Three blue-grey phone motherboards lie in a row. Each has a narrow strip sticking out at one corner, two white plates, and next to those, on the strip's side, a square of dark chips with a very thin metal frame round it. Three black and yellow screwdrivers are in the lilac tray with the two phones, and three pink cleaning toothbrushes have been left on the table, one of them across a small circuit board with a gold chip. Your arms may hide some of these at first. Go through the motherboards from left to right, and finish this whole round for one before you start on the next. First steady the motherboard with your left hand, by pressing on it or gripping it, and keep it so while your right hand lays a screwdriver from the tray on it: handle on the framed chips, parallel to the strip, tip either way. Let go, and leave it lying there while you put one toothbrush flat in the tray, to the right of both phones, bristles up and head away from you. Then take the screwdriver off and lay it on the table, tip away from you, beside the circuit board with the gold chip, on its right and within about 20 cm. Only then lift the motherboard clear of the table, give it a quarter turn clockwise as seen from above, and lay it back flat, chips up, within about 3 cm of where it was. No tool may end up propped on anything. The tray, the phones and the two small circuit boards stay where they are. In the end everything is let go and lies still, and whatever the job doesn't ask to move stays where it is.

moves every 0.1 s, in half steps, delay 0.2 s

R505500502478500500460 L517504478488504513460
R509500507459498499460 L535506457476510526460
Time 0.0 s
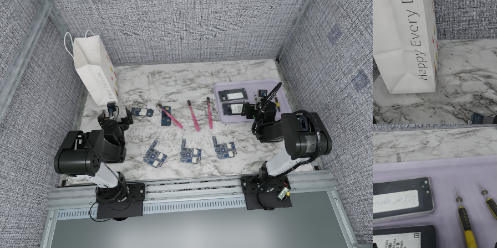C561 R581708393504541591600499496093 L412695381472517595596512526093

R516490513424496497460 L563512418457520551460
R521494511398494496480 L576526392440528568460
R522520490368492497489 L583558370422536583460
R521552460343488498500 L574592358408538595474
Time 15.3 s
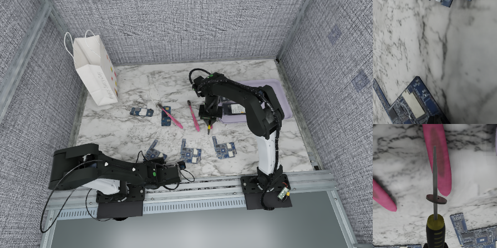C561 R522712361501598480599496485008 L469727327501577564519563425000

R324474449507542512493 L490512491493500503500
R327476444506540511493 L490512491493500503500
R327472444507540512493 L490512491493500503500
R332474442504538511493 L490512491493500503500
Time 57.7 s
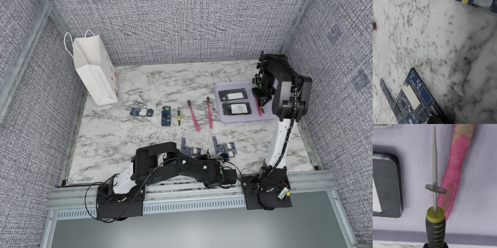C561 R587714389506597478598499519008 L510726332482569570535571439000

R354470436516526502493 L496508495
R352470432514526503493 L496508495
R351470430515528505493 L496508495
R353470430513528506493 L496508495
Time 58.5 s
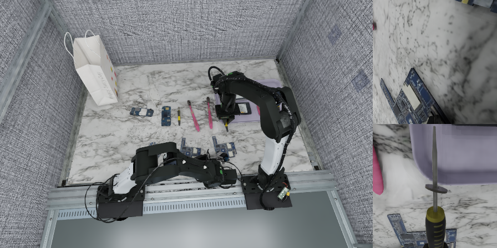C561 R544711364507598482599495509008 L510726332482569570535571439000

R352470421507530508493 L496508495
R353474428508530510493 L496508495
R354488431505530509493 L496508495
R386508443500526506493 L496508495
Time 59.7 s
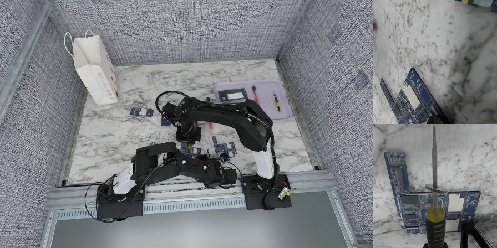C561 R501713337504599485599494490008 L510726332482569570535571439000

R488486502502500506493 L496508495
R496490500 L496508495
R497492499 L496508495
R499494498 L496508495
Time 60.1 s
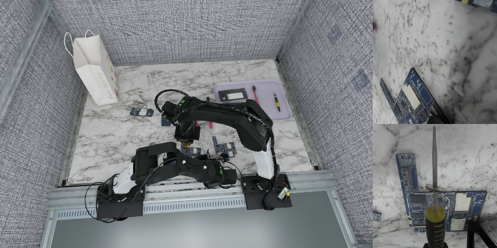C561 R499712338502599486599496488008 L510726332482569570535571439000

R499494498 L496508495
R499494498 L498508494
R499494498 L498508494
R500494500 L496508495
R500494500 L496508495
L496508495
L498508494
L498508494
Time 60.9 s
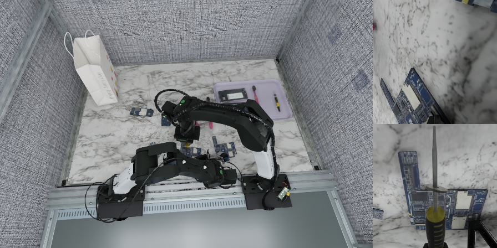C561 R499711338501599486599497489008 L510726332482569570535571439000

L496508495
L496508495
R482526503502500506493 L498508494
R461552504505498513493 L496508495
R470570499504498509493 L498508494
R486582492500498500493 L496508495
R503578490495500493493 L496508495
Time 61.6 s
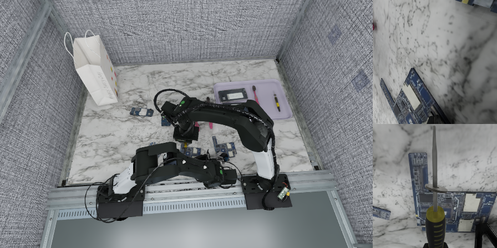C561 R496713338497599488599502490008 L510726332482569570535571439000

R511572489494500489493 L498508494
R517562489494502489493 L496508495
R519552488493502488493 L496508495
R515544490494502489493 L496508495
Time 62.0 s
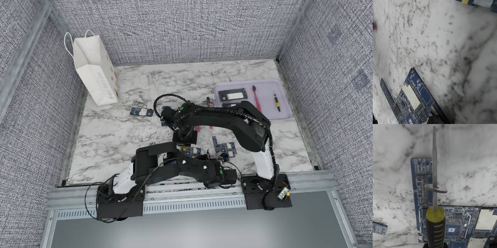C561 R496719337497599488600502491008 L510726332482569570535571439000

R514538491494502489493 L496508495
R512536491495502491493 L496508495
R514536491495502491493 L496508495
R514536491495500491493 L496508495
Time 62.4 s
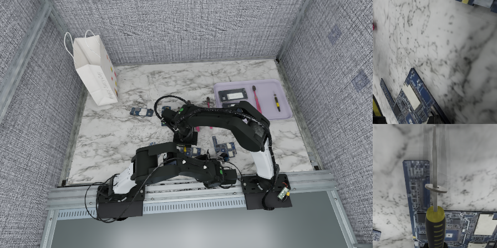C561 R496721337498599488600501491008 L510726332482569570535571439000

R514536491495500491493 L496508495
R512530491496500491493 L496508495
R507518495498502494493 L498508494
R502506499 L496508495
L496508495
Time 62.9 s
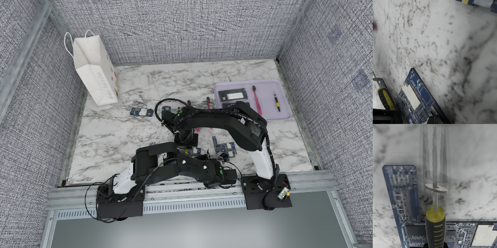C561 R498725336501599486600498491008 L510726332482569570535571439000

L496508495
L496508495
R503500501500500500520 L496508495
R503498501500500500520 L496508495
R503484501500500500515 L498508494
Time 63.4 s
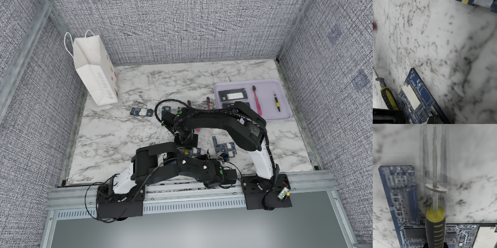C561 R498725336501599485599497490010 L510726332482569570535571439000

R501470502 L498508494
R500436504 L496508495
R497402510503498501500 L496508495
R506388560508484505500 L496494495
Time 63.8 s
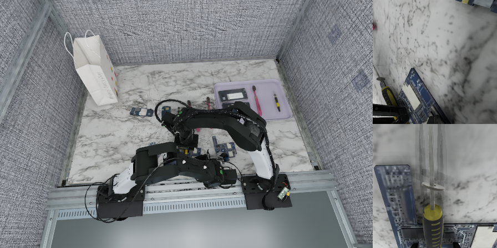C561 R498725335502599485599497490026 L510726332482569570535571439000

R521388605513472506500 L496480495
R539412648517460504509 L500448483
R553440666520450501509 L504418471
R555476661517444494506 L516372447
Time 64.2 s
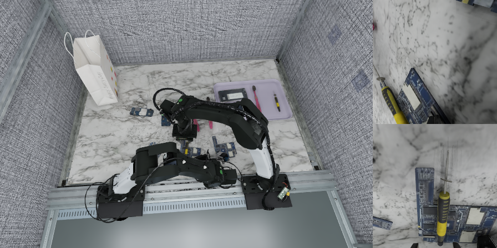C561 R497712345499599488600501495028 L510726332481569570534571439000

R552500654514442491500 L528334427501498491500
R542514621509452490500 L526356417502498489534
R531518593508462493500 L511398421501498491534
R520508548504472494500 L490440450501494497522
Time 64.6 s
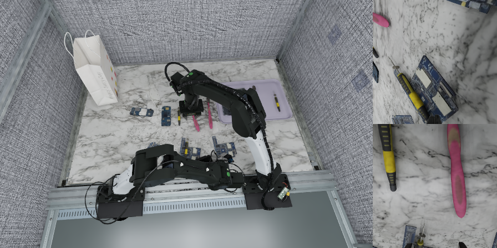C561 R504708373500600496599501513035 L513715325480570568532571437005

R508500521503480497500 L486460473502494499500
R503492507504486499500 L492464490502494495500
R501488508504492500500 L499468492502496495500
R501488508504494500500 L502468493502498493500
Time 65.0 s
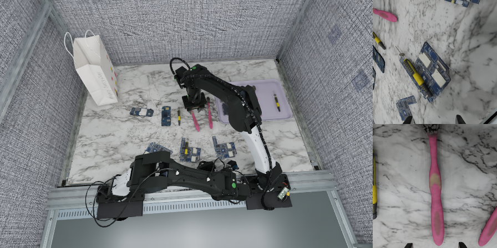C561 R507711381502600496597499524035 L514709318480570568532571437033

R501488508504496500500 L503468492502498493500
R498488507 L504472494502500493500
R498490507 L503476497
R500490504 L503480497
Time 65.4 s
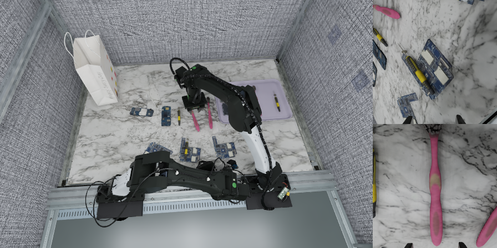C561 R508711381503600497596498526035 L513708318479570568534571438033

R501494502 L503482497
R500496500 L504488499
R500496500 L503494501
R500496500
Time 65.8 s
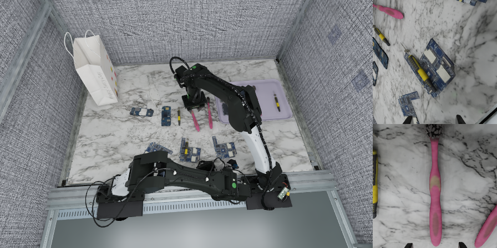C561 R507710382503600498596498527035 L513705317480570569535570438033

hold
R500496500
hold
hold
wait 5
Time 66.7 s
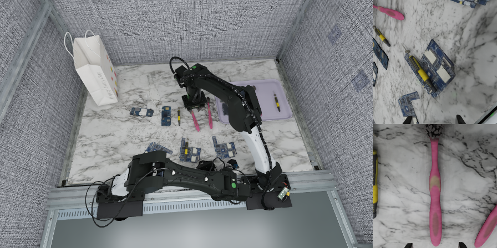C561 R507710382503600498596498527035 L514705317481570568536570438033

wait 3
R488520513507498506500
R478542526512496510500
R484566519510496509500
R492578512506496504500
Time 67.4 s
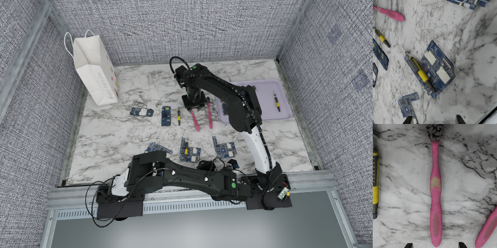C561 R507711382502600499596499527035 L514705317481570569536570438033

R497570503503498501500
R499556503500498500500
R501548502
R504546499497498499500
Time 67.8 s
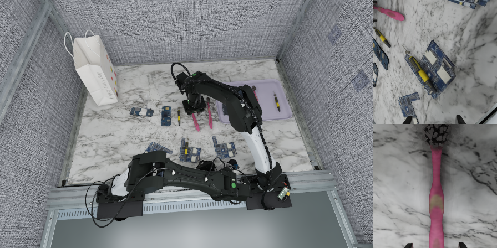C561 R507720382501600500596499528035 L514705317481570569535570438033

R506544493496498495500
R505540492494498496500
R504536494496498495500
R507536495496498495500
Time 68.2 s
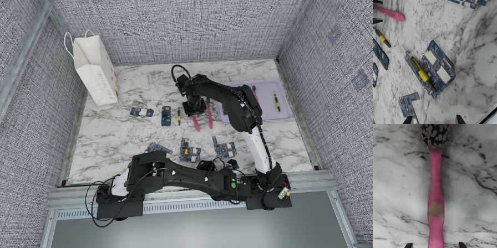C561 R507723382500600501596499528035 L514705317481570569535570438033

R504534494496498495500
R505534496496498495500
R505532496496498495500
R505532496496500495500
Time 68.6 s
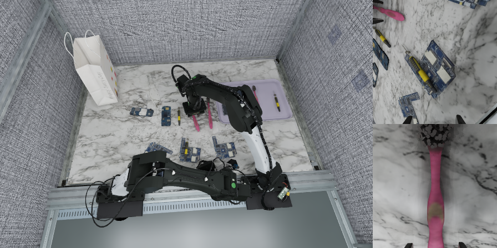C561 R507723382500600501596499528035 L514705317481570569535570438033

R505532496494500496500
R507528495494500496500
R505520496
R501508497
hold
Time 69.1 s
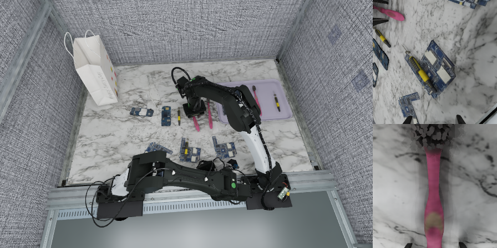C561 R508726382502600499596498528035 L514705317481570569535570438033

hold
R499502498500500500464
R499502498500500500464
R501504497499500498486
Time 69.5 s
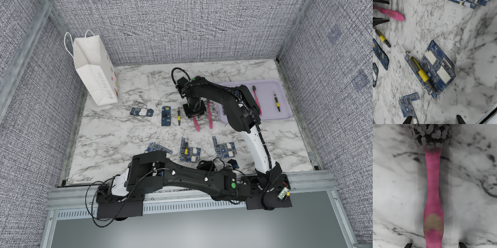C561 R508727382502600499596498528025 L514705317481570569535570438033

R506502498499500498489
R504502499499500498489
R504502499499500498489
R503488497 L491502510491486486500
R503476497 L482504520481474473500
R506444498 L469506536462448450500
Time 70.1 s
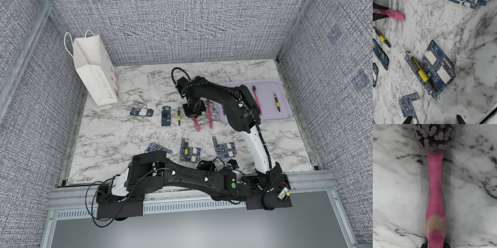C561 R507727382502600499596499528012 L513705317481570569535570438033

R506412500 L464510546447428433500
R546396515502504499490 L465518548436410428500
R588394524503506501490 L470524539432404428500
R640414530503510501490 L477534535427400438500
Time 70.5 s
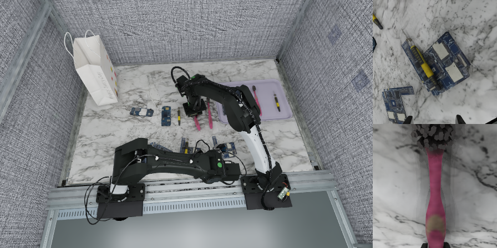C561 R508723381503600498596498528012 L504704325482583553563551442033

R665432535503510501490 L473538531424400446500
R667452535504508500490 L481542529437424458500
R658464538505504502490 L483546523452450469500
R652468539508502503490 L503534503470476477500
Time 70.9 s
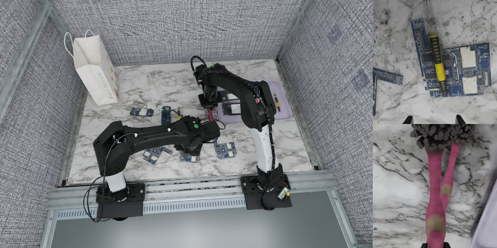C561 R530715386504600495598497520012 L494709336488598517596516476033

R649466544510502505490 L521518492481490484500
R652462545512502504490 L528510489489498487500
R653462547512502504490 L524508491491498488500
R650464541510496505490 L521508494492498490500
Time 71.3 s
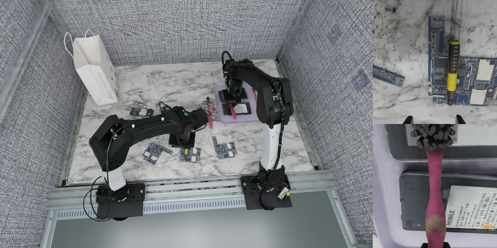C561 R557715392504600493599497513012 L490713338494600503599506490033

R650464539507492506490 L519508493493498492500
R650468550510492505490 L515508494493498494500
R650482552510492503490 L509508496
R618520547509498501490 L506508498
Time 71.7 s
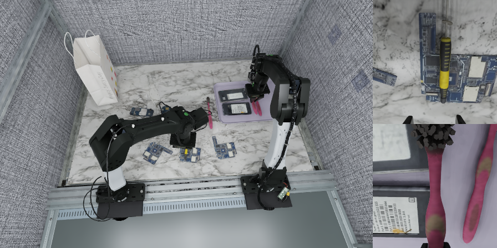C561 R581713397502600495600498509012 L492713337497600502599503490033

R587544544511502500490 L502506499
R541552529506502500490 L500506500
R511546524506500500490
R498532511504500500490
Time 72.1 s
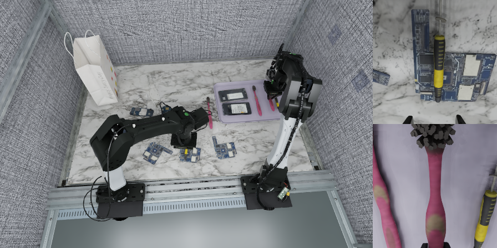C561 R606717404502600499600498505012 L493714336499600499600501490033

R496524501501500502490
R495516498
R494512496499500503490
R494506496
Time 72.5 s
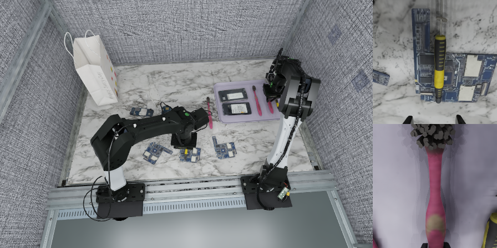C561 R606724404502600498600498505012 L493714336499600499600501491033

R496500501
R495498504
R494498502
R494498502
R496498501
R496498501
R496498501
R496498501
R496498501
R496498501
R496498501
hold
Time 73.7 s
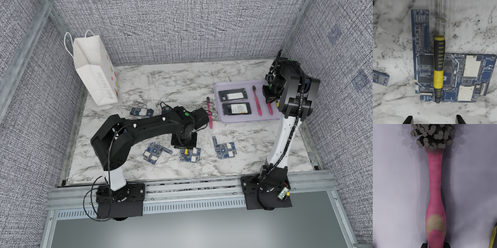C561 R606725404502600498600498505012 L493714336499600499600501491033

hold
hold
R500498500500500500520
R500498500500500500520
R500486500500500500517 L515526516504502494500
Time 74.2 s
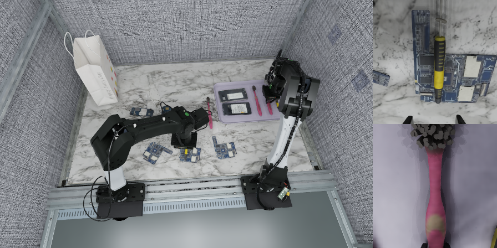C561 R606725404501600498600499505013 L493714336499600500600501491033

R500474500 L532550533508502488500
R501450502 L526568529507500491500
R501424504 L508576516503500497500
R500390504 L493562503501500502500
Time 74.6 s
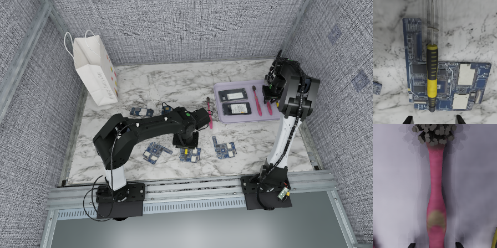C561 R606725403501600497600499505031 L495716338501600501600499491033

R499368498 L489548500499502503500
R497372493 L489534498
R497386486 L485528495497500503500
R496428478 L485520495
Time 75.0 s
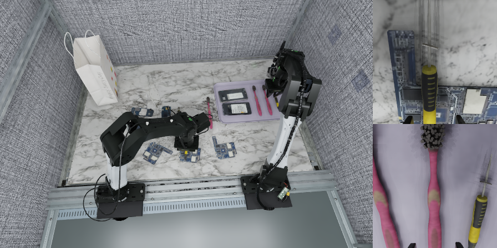C561 R606712406501600499600499505031 L496726339500600501600500491033

R496454478 L488516496
R497474482 L489512498
R498478488 L489512498
R500478496 L489512498
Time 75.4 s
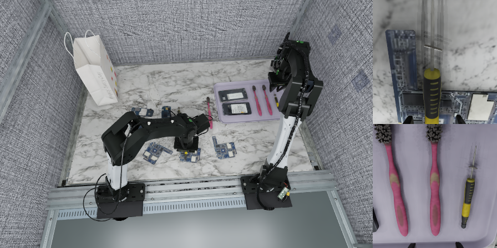C561 R606703405501600498600499505031 L495727338499600500600501491033

R501478497 L489512498
R502478499 L490508497
R501480502 L496504500
R501482502
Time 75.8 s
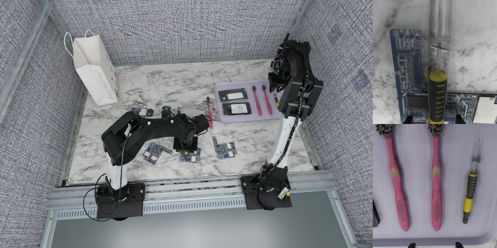C561 R606702404501600496600500505031 L494728338498600500600502492033

R501484502
R503490501
R501496502
hold
